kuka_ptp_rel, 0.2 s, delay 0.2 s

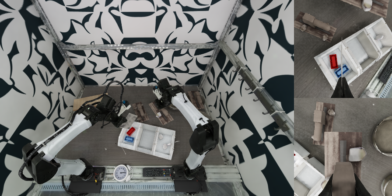R joints 23 98 95 -64 -1 -4, 368 -143 209, 35 17 -92, 46 -89 1, 28. L joints -35 77 71 -53 16 5, 251 77 219, 25 -51 -82, -72 -67 19, 2. Camera -121 -54 897, 63 0 -78, -1 -100 0

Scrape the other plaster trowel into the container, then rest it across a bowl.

R: PTP_REL {A1 -2.88, A2 -7.99, A3 -6.29, A4 -5.64, A5 -5.31, A6 -15.97}
R: GRIP(0.0)
L: PTP_REL {A1 -0.82, A2 1.37, A3 1.87, A4 -1.16, A5 0.83, A6 -0.40}
L: GRIP(0.0)
